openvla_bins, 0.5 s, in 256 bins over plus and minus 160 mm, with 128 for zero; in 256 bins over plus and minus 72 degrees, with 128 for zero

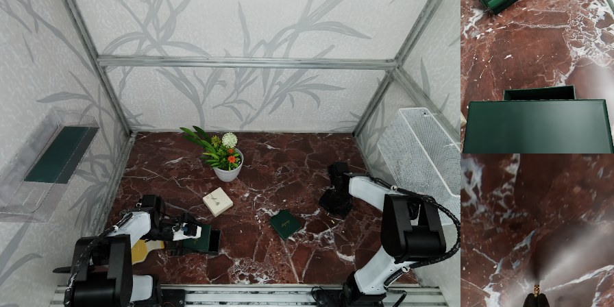R 387 227 931, 8 57 82, 72 53 -44, 3. L -113 285 814, 82 32 48, -7 87 -48, 84. Camera 885, 1 -63 -77

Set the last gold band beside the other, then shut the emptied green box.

128 128 128 128 128 128 63 137 130 128 128 128 129 221
